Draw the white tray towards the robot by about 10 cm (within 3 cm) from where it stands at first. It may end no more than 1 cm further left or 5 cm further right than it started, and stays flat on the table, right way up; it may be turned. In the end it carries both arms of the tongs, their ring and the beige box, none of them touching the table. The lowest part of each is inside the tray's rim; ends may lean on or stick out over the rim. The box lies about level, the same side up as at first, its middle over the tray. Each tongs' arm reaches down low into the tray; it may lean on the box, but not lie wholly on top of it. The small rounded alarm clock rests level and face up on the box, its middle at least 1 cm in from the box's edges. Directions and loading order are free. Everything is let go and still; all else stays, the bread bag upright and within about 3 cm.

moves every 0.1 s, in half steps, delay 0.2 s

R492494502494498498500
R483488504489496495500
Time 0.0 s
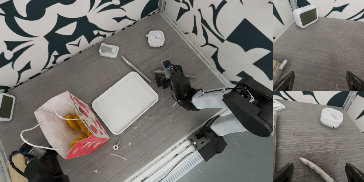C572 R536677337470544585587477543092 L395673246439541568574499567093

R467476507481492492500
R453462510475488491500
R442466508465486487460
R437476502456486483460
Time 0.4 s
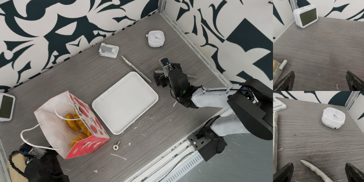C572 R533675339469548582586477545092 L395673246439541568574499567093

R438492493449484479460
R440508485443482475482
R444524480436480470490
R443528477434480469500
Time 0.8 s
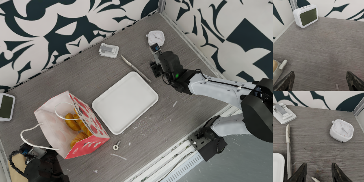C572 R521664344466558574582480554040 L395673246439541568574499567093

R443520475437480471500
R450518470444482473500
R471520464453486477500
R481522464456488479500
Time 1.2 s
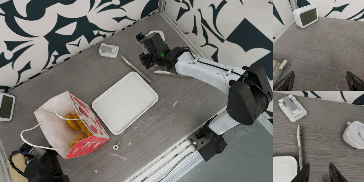C572 R509661348467577555575486565035 L395673246439541568574499567093

R487520465463490481500
R482514472468490484500
R485512471471490486500
R491512470474492488500
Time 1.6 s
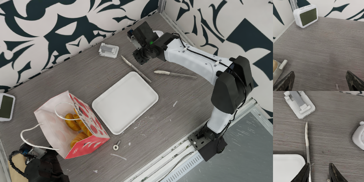C572 R503661348471587540571491570035 L395673246439541568574499567093

R494512472477492488500
R493510474479492489500
R489508476480492490500
R488508478480492490500
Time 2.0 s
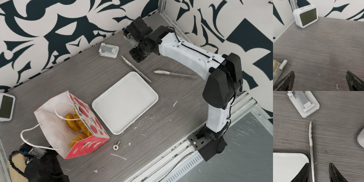C572 R501661348473590533569495572035 L395673246439541568574499567093

R494510477482492491500
R499512476484494492500
R506514473487494491500
R506512476490494493500
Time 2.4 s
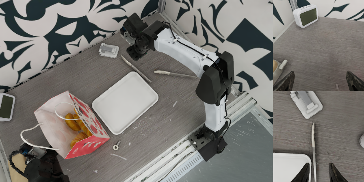C572 R498660348473592529568497573035 L395673246439541568574499567093

R503510481492494495500
R501510479492496495500
R501508484493496496500
R500506488494498498500
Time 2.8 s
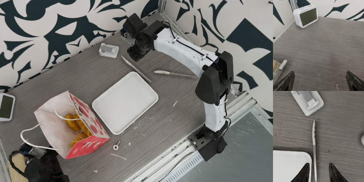C572 R499661347475593526567497574035 L395673246439541568574499567093

R500502496
hold
hold
hold
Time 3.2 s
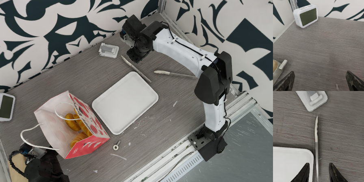C572 R499661345476594523566499575035 L395673246439541568574499567093

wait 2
R498526499494500494500
R494552494489498488500
R494578491483498479500
R497588486479498477500
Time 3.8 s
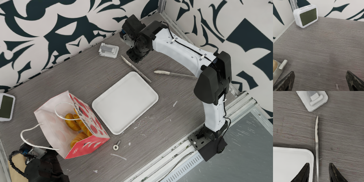C572 R498663345476595522566499575035 L395673246439541568574499567093

R499572483483498479500
R503554485490500486500
R502540489495500492500
R500534496
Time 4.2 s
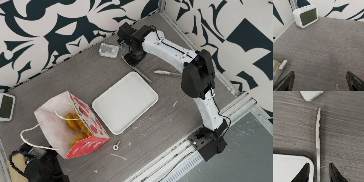C572 R497676345485598513565500576035 L395673246439541568574499567093

R502534497
R503540495
R506540494
R504538493
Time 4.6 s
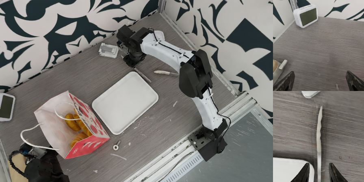C572 R496679345486598512565500576035 L395673246439541568574499567093

R504536493
R503536495
R504536493
R506534494
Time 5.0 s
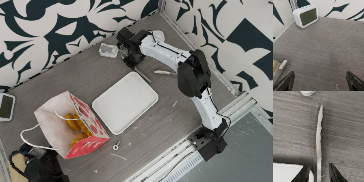C572 R496682345486598512565500576035 L395673246439541568574499567093

R508528491
R508522491
R508520491498502496495
R508518491498502496495
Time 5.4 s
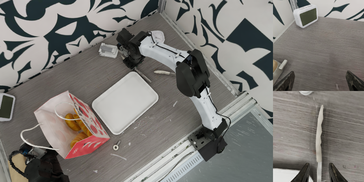C572 R495685346486598512565500576035 L395673246439541568574499567093

R509518489498502496492
R508512491498502496492
R505504496499502497492
R500498500501502498492
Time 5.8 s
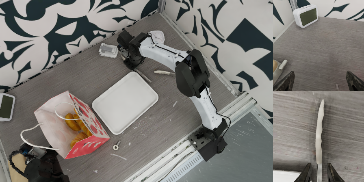C572 R496687345487598511565500576027 L395673246439541568574499567093

R502498501501500498492
R502498501500500500492
R501498503500500500493
R499498502500500500494
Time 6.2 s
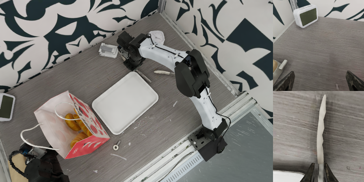C572 R496687344487599511565500576015 L395673246439541568574499567093

R499498502500500500495
R499498502502500501495
R499498502502500501495
R499498502500500500495
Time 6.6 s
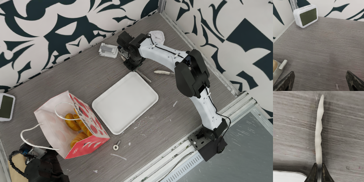C572 R496687344487599511565500576008 L395673246439541568574499567093

R500498500500500500506
hold
hold
hold
hold
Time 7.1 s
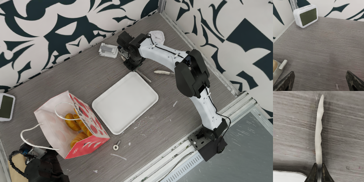C572 R496687344487599511565500576008 L395673246439541567574499567093

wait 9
R499470502
R499442502
R495416485500496500500
R496404466498492499500
R499430450496476495500
R500446445498462496500
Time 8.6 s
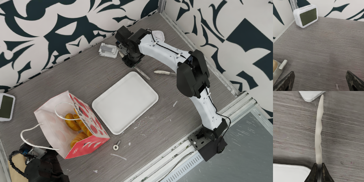C572 R494679346486598513565499576008 L395673246439541568574499567093

R498458444498450499500
R494464443499444502500
R492472435499440502500
R488478430499440502500
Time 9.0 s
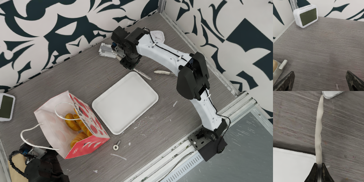C572 R493675339487599510552498585008 L395673246439541567574499567093

R485480428498438503500
R481478430498438506500
R480476435500438507500
R481476433500440507500
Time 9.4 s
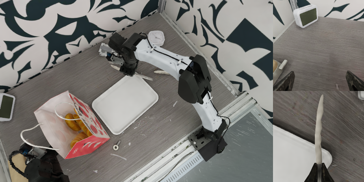C572 R491675330487599505527499596008 L395673246439541568574499567093

R481476433500440507500
R482478431498440506500
R482478431498438506500
R485480431497438505500
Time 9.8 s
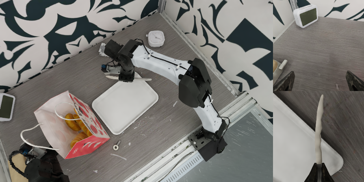C572 R487675322486599501499499600008 L395673246439541567574499567093

R489480429497440505500
R492480428496440502500
R495482427496440502500
R494482429496440502500
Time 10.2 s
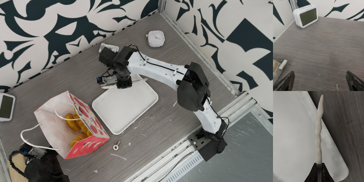C572 R483675313485599497471499596008 L395673246439541567574499567093

R496484436494440501500
R500486445494440501500
R499502450494452501500
R498522451494464501500
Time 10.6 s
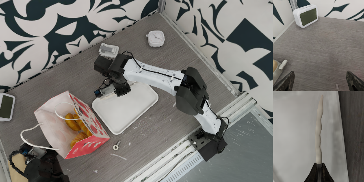C572 R481675305486599493446498584008 L395673246439541567574499567093

R501544458494478498500
R506564468494486498500
R508560481494492498500
R507554490493494500500
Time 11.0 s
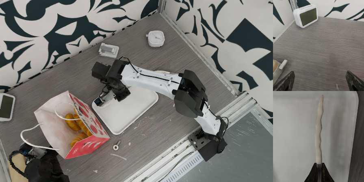C572 R479678300488599491433498574008 L395673246439541567574499567093

R503536492494496501500
R507528490493496500500
R510522488492496497500
R513520487492496495500
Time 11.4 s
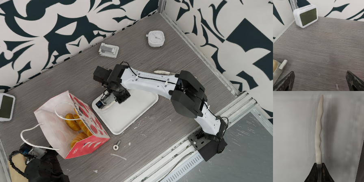C572 R479683300486599492432497573008 L395673246439541568574499567093

R515506488492496495520
R516494486492496495520
R515470488492498495513
R514448490493498496500
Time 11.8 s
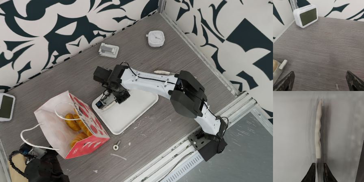C572 R478684300486599491431497573020 L395673246439541568574499567093

R517428466490494501500
R526424441486490503500
R538438415482486505500
R540448397481482511500
